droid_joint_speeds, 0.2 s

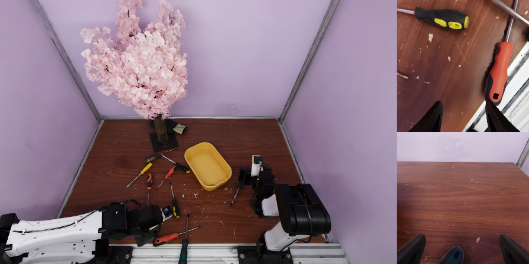R joints -1 91 11 62 -1 0, 354 -304 66, 94 2 -34, 1 -100 -1, 88. L joints -72 59 36 -53 -10 -9, 85 128 68, 23 -19 -95, -86 -49 -11, 51. Camera -125 -54 860, 66 0 -75, 0 -100 0

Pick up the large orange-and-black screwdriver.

[0.00, 0.00, 0.00, 0.00, 0.00, 0.00, 0.00, -0.22, 0.16, 0.04, 0.13, 0.28, 0.13, 0.42]
